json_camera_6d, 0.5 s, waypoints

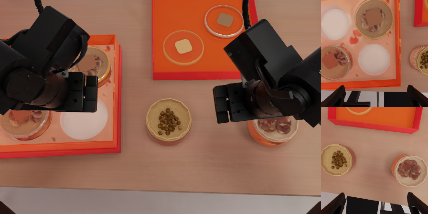R 158 -6 593, -6 8 99, 99 -12 7, 92. L -177 -20 585, -1 7 100, 100 2 1, 92. Camera 725, 0 -39 -92
{"right": {"position": [0.158, -0.006, 0.593], "rotation": [-0.130, -0.989, 0.070, 0.989, -0.125, 0.074], "gripper": 0.092}, "left": {"position": [-0.177, -0.020, 0.585], "rotation": [0.017, -0.997, 0.075, 1.000, 0.018, 0.007], "gripper": 0.092}}

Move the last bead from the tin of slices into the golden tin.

{"right": {"position": [0.217, 0.004, 0.574], "rotation": [-0.001, -0.998, 0.067, 1.000, -0.001, -0.006], "gripper": 0.093}, "left": {"position": [-0.177, -0.020, 0.585], "rotation": [0.017, -0.997, 0.074, 1.000, 0.017, 0.006], "gripper": 0.093}}
